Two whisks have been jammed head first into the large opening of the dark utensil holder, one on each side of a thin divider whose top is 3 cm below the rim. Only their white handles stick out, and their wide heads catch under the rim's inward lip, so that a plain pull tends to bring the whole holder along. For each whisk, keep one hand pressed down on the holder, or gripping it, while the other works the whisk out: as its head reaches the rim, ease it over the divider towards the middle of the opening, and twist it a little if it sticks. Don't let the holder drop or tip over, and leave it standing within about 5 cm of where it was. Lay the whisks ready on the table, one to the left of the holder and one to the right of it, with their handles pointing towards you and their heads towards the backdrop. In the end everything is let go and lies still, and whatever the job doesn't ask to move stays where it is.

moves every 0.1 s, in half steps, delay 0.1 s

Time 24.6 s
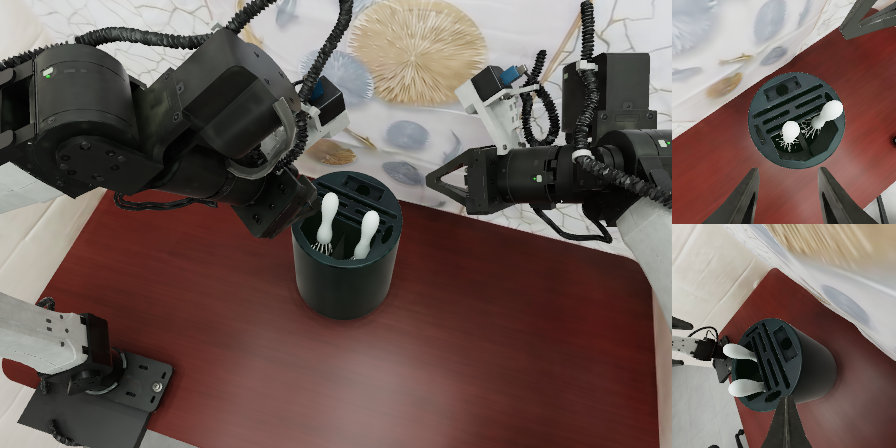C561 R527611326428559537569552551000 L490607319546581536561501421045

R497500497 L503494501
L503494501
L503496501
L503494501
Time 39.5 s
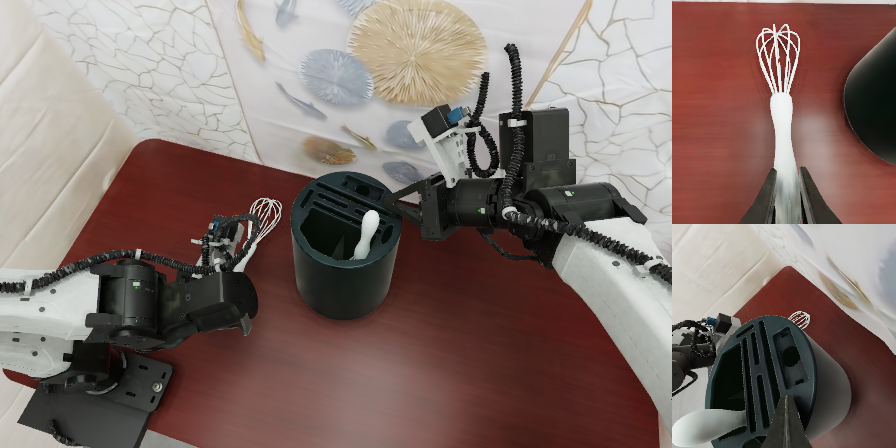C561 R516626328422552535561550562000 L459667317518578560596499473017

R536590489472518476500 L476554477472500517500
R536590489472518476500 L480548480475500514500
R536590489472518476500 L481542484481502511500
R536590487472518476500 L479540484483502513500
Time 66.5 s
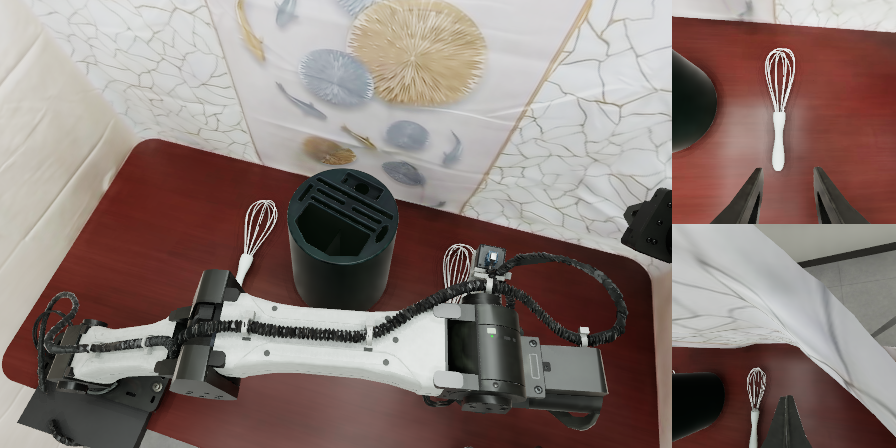C561 R587615317499571571594525476000 L542648293520583552596494473039

L477510513509500514500
L480506514509500514500
L480506514509500514500
L480506514509500514500
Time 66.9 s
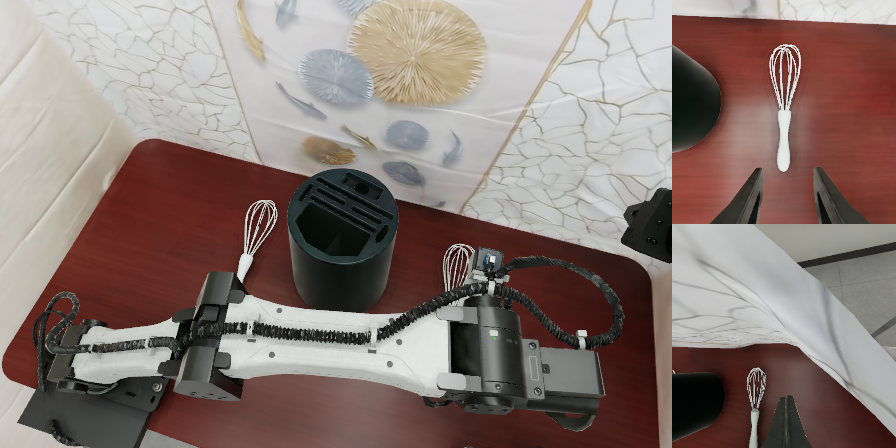C561 R587615317499571571594525476000 L541649294518583553596496473039

L481506513509500512500
L483506513509500512500
L483506513508500510500
L484506514508500510500
L483506513508500510500
L483506513508500510500
L484506514508500510500
L484508514508500510500
L484506514508500510500
L483506513508500510500
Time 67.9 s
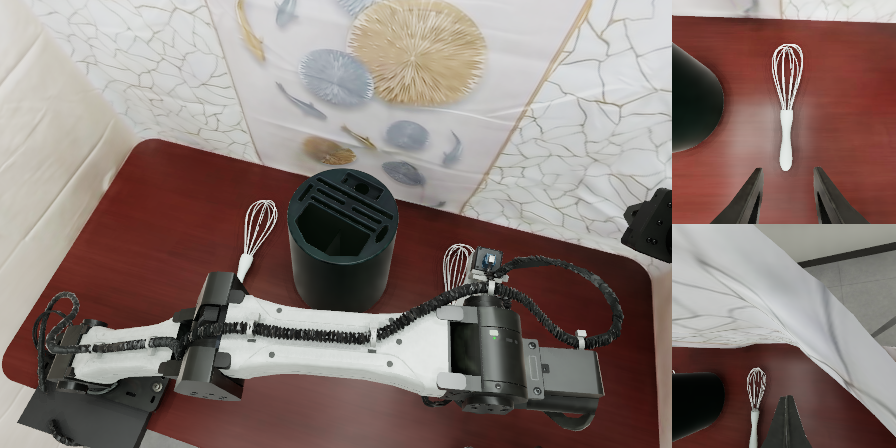C561 R587615317499571571594525476000 L540650294517583553596498473039

L485504512510500509500
L485504512510500509500
L485504512510500509500
L486504514510500509500
L486504514510500509500
L486504514508500510500
R488494473 L485504512508500510500
R477490451 L486504514510500509500
R470486437 L488504513509500507500
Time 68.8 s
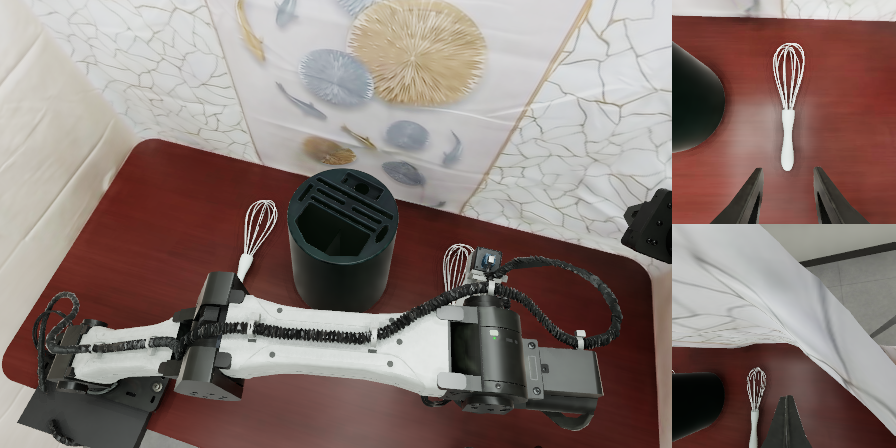C561 R587615316500571571594525475000 L540650294516584553596498473039

R470486447 L488504513509500507500
R470494454 L488504513509500507500
R472504459493496505500 L490500512508500505500
R473506457493494505500 L492498512508500505500
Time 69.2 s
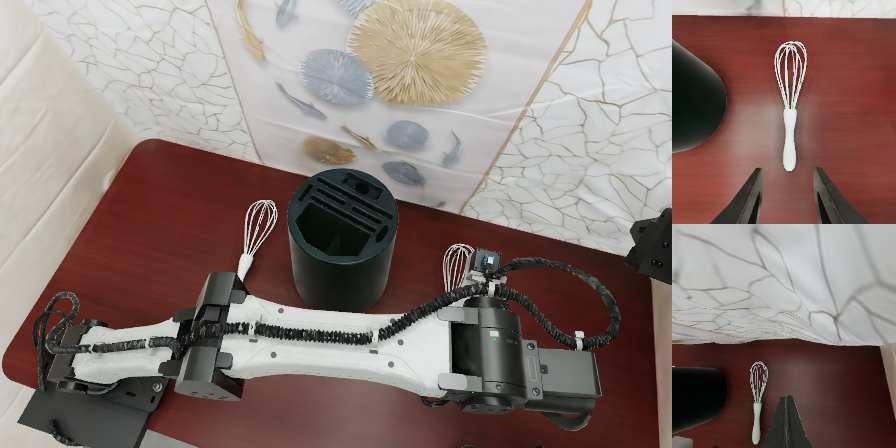C561 R585612309502569572593524474000 L539651294515584553596500473039

R472502459495494504500 L493496511508500504500
R472502466497494503500 L493492511508500504500
R472502470498492505500 L494494513508500504500
R472502472498492505500 L493494511508500504500
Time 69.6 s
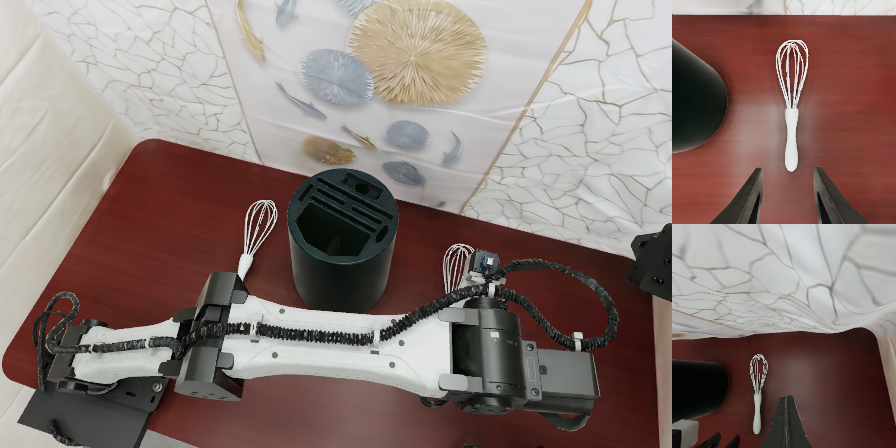C561 R583611305503570572593524473000 L539651294514584553596501473039

R473500474498492505500 L493494511508500504500
R471500474498492505500 L493492511508500504500
R475502477498492505500 L493492511508500504500
R478502482498492505500 L493494511508500504500
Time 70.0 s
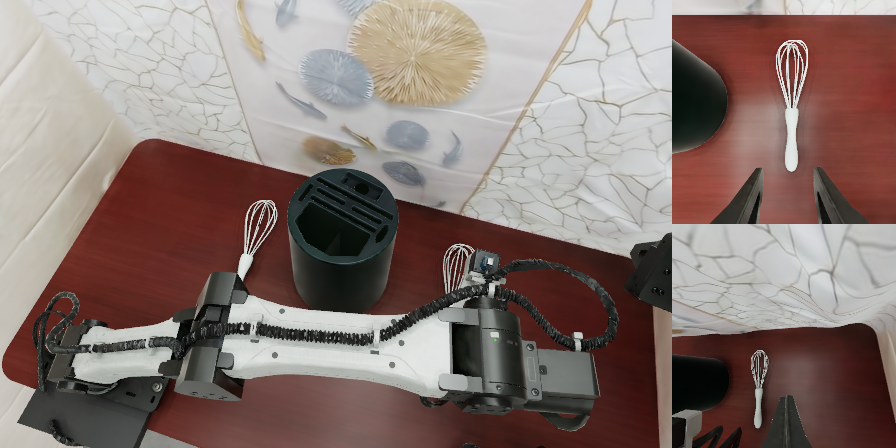C561 R582611302503570571593524473000 L539651294514584553596501473039

R481502488498492505500 L494492513507500502500
R479502491500492504500 L493492511507500502500
R480502492500492504500 L493494511507500502500
R480500492500492504500 L496490512507498502500
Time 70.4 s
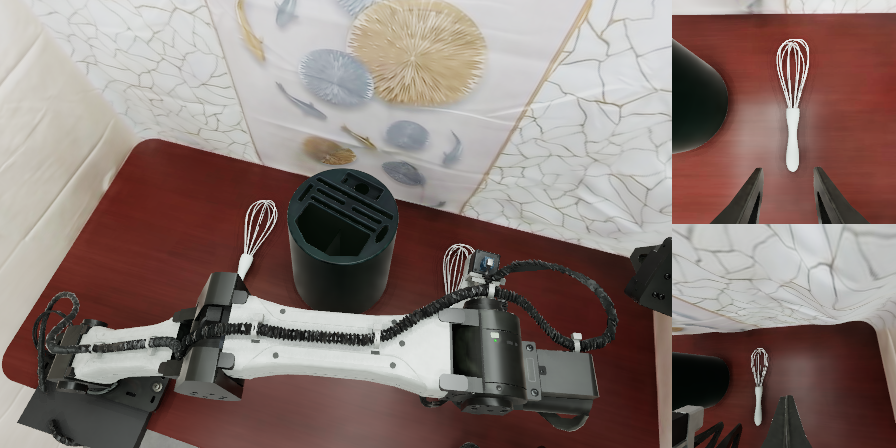C561 R582611301503571571593524473000 L539652294514584553596502473039

R480500492500494504500 L498486511508498499500
R480500492500492504500 L500484511508498499500
R480500492500492504500 L496492512507498502500
R480500492500494504500 L496492512507498502500
